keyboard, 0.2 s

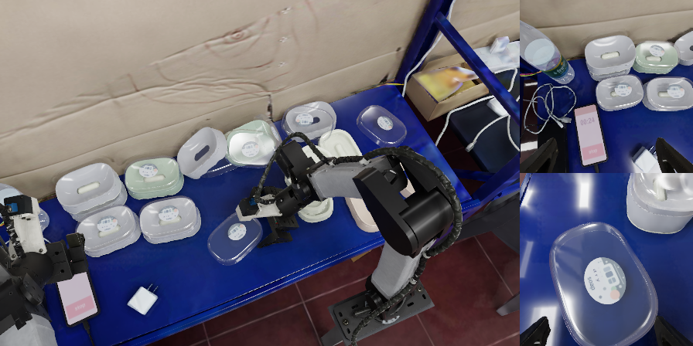R -10 896 325, -68 69 -26, -34 1 94, 92. L -361 699 218, -15 75 64, 98 0 22, 91. Camera 922, 0 89 46, 100 0 0

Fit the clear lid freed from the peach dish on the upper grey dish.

R> a2 f2 s1 L> x1
